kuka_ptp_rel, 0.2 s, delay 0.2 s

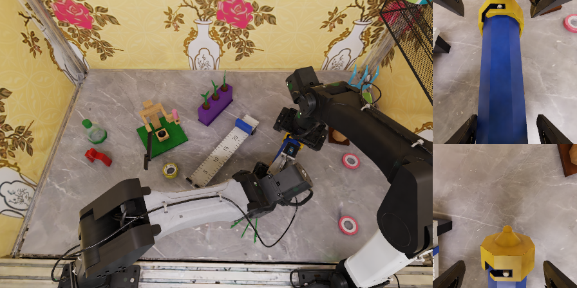R joints 15 105 83 -56 7 46, 380 -220 114, 24 -6 -97, -50 -86 -7, 83. L joints -68 121 87 -20 -23 -28, 263 -160 87, 57 -35 -74, -53 -85 0, 65. Camera 10 -9 726, 49 3 -87, 2 -100 -2

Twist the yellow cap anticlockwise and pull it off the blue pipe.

R: PTP_REL {A1 0.00, A2 0.04, A3 0.06, A4 0.01, A5 0.00, A6 0.00}
R: GRIP(83.6)
L: PTP_REL {A1 0.02, A2 -0.03, A3 -0.10, A4 0.07, A5 0.01, A6 0.02}
L: GRIP(65.6)
